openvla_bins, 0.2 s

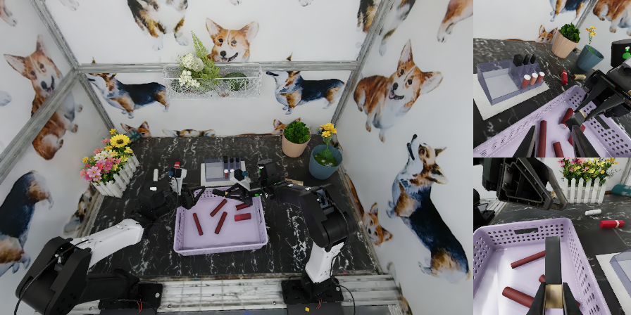R -33 142 868, -95 22 20, -2 -73 69, 16. L -141 112 835, 70 -34 62, 70 15 -70, 35. Camera 889, 0 -64 -77

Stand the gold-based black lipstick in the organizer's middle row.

136 117 135 127 125 140 2 136 127 126 115 128 116 96
